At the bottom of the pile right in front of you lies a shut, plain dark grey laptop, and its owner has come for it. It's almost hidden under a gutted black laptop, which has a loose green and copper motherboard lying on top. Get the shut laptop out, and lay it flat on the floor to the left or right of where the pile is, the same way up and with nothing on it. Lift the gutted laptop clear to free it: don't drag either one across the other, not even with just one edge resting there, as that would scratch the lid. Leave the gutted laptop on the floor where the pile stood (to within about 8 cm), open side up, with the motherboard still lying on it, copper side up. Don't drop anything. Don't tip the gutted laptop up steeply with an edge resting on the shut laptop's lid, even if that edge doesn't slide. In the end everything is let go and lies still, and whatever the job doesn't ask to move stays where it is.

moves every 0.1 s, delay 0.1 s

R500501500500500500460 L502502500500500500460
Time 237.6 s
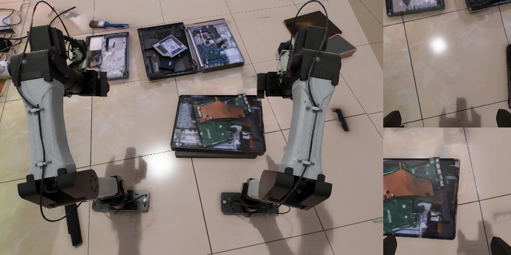C562 R556638357502589546600500497092 L419635362500587549600501497092

R501503500499500500460 L504503501499500500460
R502511502498501500460 L514511504498501500460
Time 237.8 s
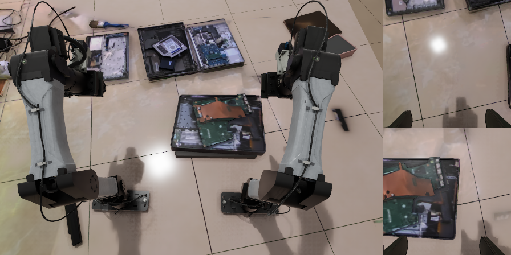C562 R556639357501589545600500497061 L419635362500587549600501497062

R504518503497501500476 L525517507497501500476
R507529505494501500489 L539530510494501500488
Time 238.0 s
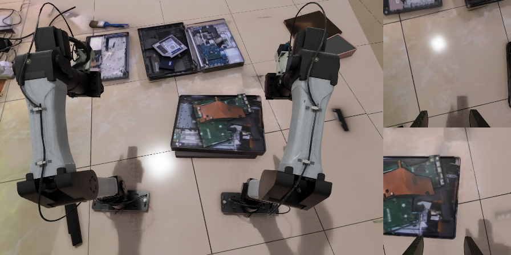C562 R556641357501590544600501497035 L421638363501588547600502495036

R509536506493502499500 L548537512492500500500
R512543507491503499500 L554544514490499500500
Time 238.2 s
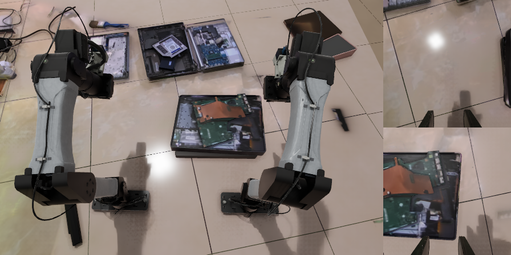C562 R556646358500591541600501496029 L430643364503590544599502490030

R513546507490503499500 L556549516489497500500
R514546507490503499500 L557550516489496501500
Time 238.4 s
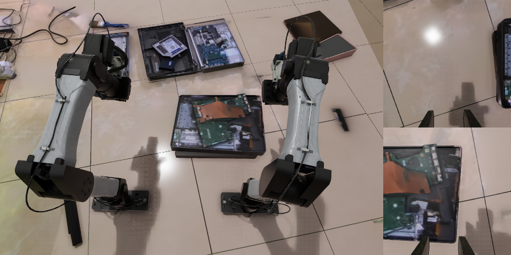C562 R558656359500594534600502495029 L443653367504593536599501485030

R514546507490503499500 L558550515489496501500
R514546506490503499500 L557549515490497501500
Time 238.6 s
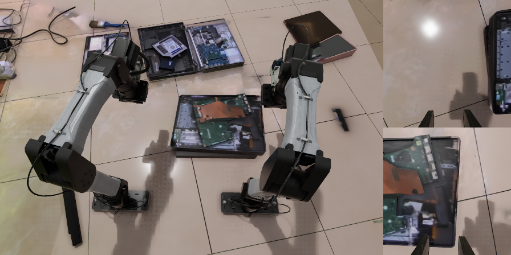C562 R559662360500595530600502493029 L451660368504595531599502483030

R514546506491503499500 L557550515490497501500
R513544505492502499500 L550547513491497501500
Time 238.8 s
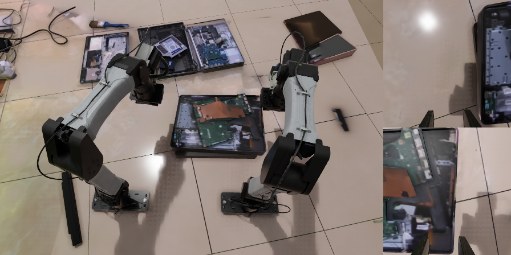C562 R561672362500597523600502492029 L463672371502597523598502481030

R511541504493502499500 L544541513493498501500
R509531502495501499500 L531525513498497499500
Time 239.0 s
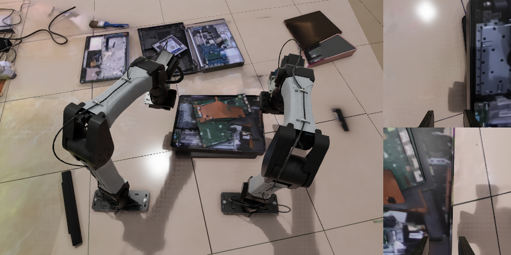C562 R563680362500598519600502491029 L470682371499599515598504481030

R507523501497501499500 L523513513502497498500
R506513501 L514502510503497497500
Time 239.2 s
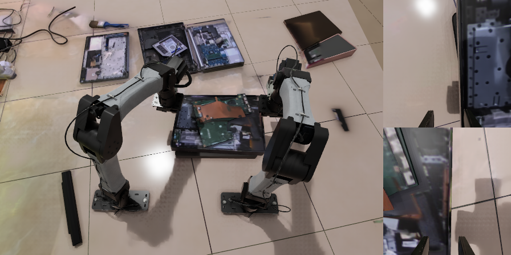C562 R563684362500599516599502490029 L474686372499599514598503481030

R505507501 L510498507503498498500
R504503501 L507497506502498498500
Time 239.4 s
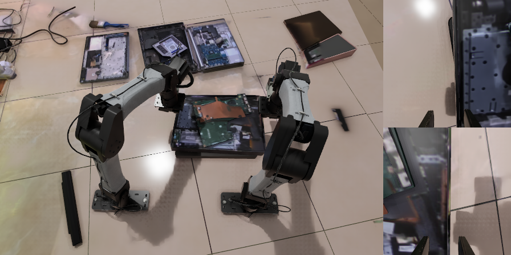C562 R563685362500599516599501490029 L474686373500599514598503482030

R504502501 L507497506
R504501501 L507497505
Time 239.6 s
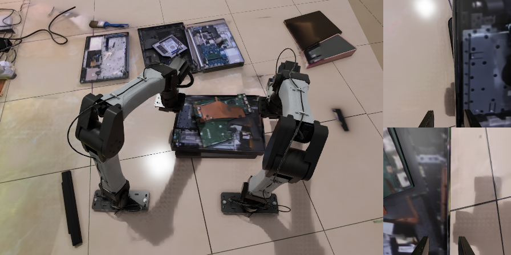C562 R564685362500599516599501490029 L474687373500599514598503482030

R504501501 L507496506
R503501501 L507496506
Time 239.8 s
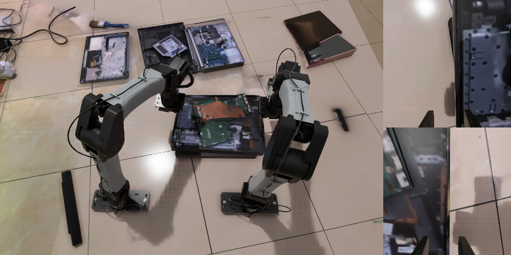C562 R564685362500599516599501490029 L474687373499599514598503482030

R502501501 L506496505
L504496504
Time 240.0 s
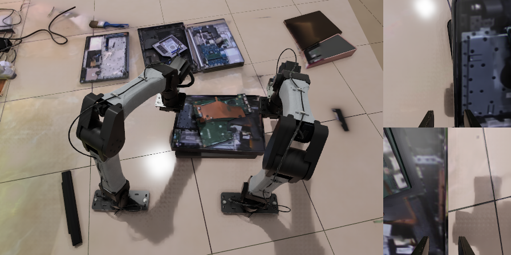C562 R564686363501599516599501489029 L475686373500599515599503483030

L503497502
L502498501
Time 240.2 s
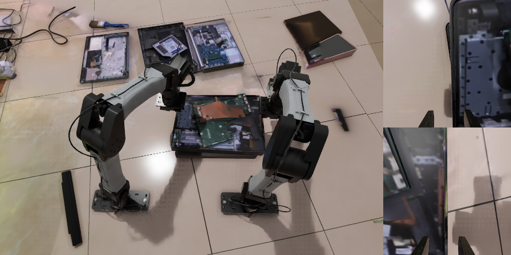C562 R564686363501599516599501489029 L476686374501599516599502484030

hold
hold
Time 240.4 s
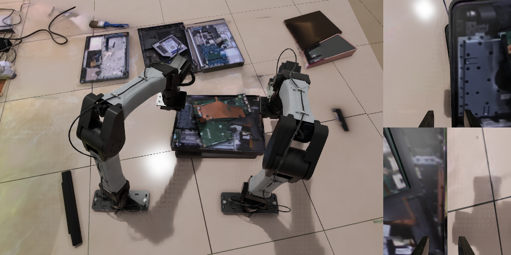C562 R564686363501599516599501490029 L476686374501599516599502484030

hold
R500506500 L501506497
R501512500 L502512494500499500500
R501524498 L501526489499498501500
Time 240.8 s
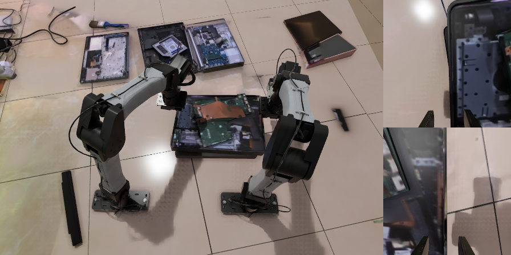C562 R565687363501599517599500490029 L478686375503598519599501484030

R501533497 L497540483497497502500
R500528496 L494535484497497503500
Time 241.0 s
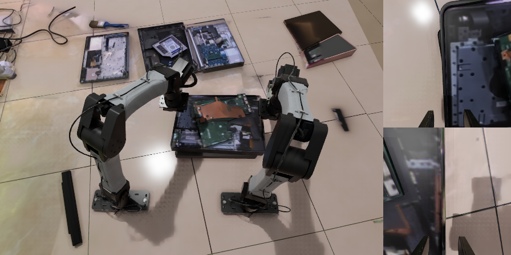C562 R565693363502598518599500489029 L479691374503598519599500484030

R499519496 L493525487497498503500
R499510499 L493517492498498503500
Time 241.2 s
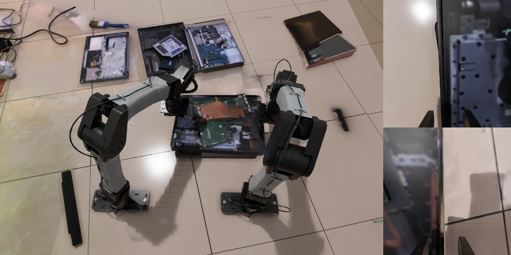C562 R565696363501599516599500489029 L479694373503598518599500485030

R499507500 L493516493498499503500
R499506499 L492516492497499503500
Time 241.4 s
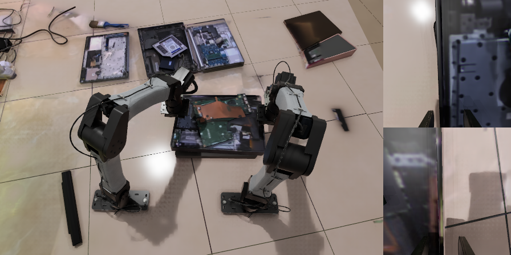C562 R565698363501599516599500489029 L479696373503598519599500486030

R499505499 L492515492497500503500
R499505499 L492513492497500503500
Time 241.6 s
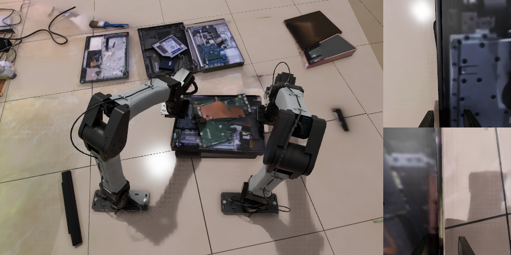C562 R565698363501599516599500490029 L479696373503598518599500486030

R499505499 L492511492497500503500
R499505499 L492510492497500503500
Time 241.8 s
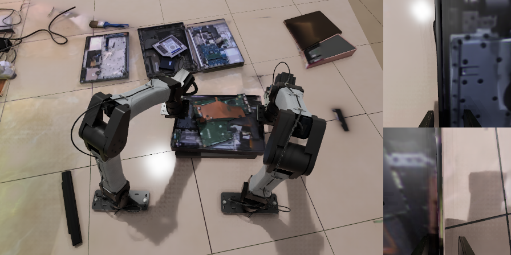C562 R565698363501599516599500490029 L479697373503598518599500486030

R499505499 L492509492497500503500
R499505499 L492509492498500503500
R499505498 L492509493498500503500
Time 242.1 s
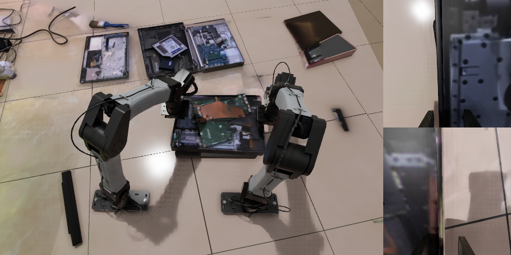C562 R565698363501599516599500490029 L479697372503598518599500486030

R499505499 L493508494498500503500
R499505498 L493508494498500503500
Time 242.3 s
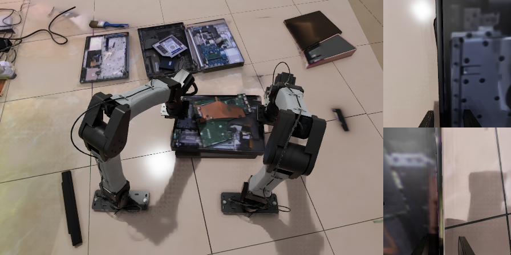C562 R565698363501599516599500490029 L478697372503598518599500486030

R499505498 L493508494498500503500
R499505499499500500480 L493507494498500503480
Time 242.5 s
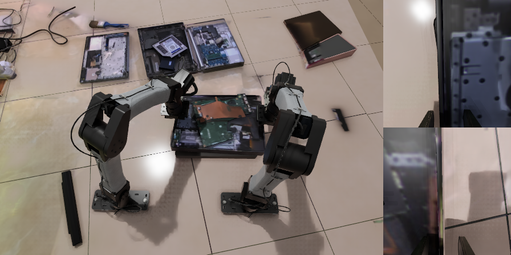C562 R565698363501599516599500490029 L478697372503598518599500486030

R499504499499500500480 L493506494498500503480
R502504498498501498487 L491505495498499503485
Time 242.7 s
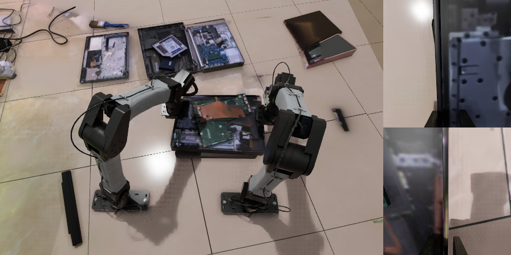C562 R564698363498598517599504490011 L478697372502598519599501486014

R505504498498501497495 L495505495497500502492
R505504498498501497489 L496505497497500501489
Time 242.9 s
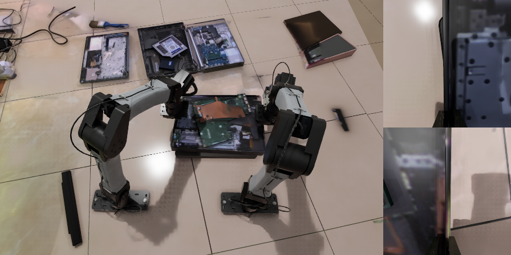C562 R564698363499598517599503490007 L477697373500598519599503487005

R503504499498501498493 L499505498497501500494
R502501499 L499502498497501500500
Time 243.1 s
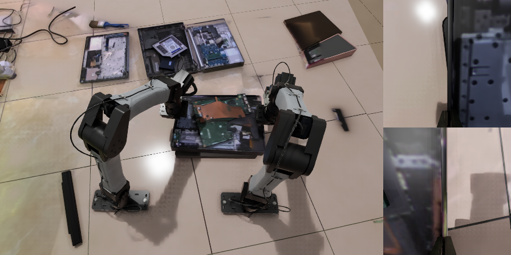C562 R564698363500598517599502490004 L477697373500598519599503487005

R502497499 L499498499497501500500
R502487500 L499488499497501500500
R502476501 L501477500
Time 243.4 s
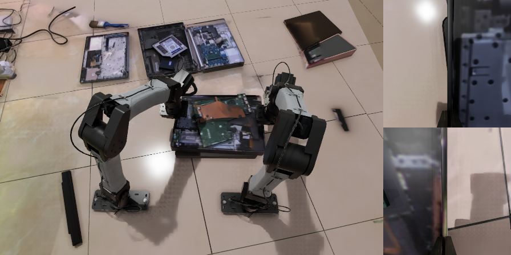C562 R564698363500599517599502490004 L477697373499598518599503487005

R502474502 L501474501
R503473506503501498496 L502474505
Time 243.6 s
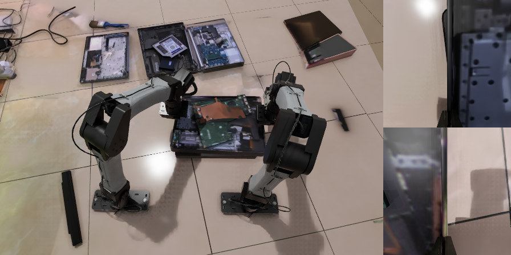C562 R564697361499599513599502490004 L476697371499599514599503487005

R504475512506501497496 L502476511505501498496
R504475514507501497496 L503477513506501497496
